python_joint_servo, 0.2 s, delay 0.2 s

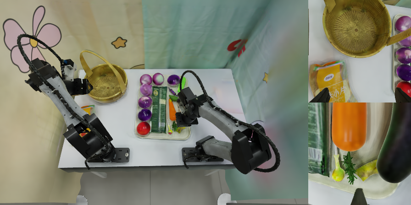R joints 26 64 36 -57 -10 19, 139 -128 66, 0 20 -98, 13 -97 -19, 0. L joints 41 74 77 -78 30 34, 239 330 245, 50 -22 -84, -1 -97 25, 84. Camera -199 30 902, 49 -2 -87, -1 -100 2
right.servo_j([0.458, 1.115, 0.623, -0.987, -0.177, 0.339])
right.gripper.move(0.000)
left.servo_j([0.721, 1.292, 1.343, -1.360, 0.515, 0.594])
left.gripper.move(0.084)

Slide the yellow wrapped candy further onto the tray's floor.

right.servo_j([0.502, 1.365, 0.777, -0.960, -0.020, 0.495])
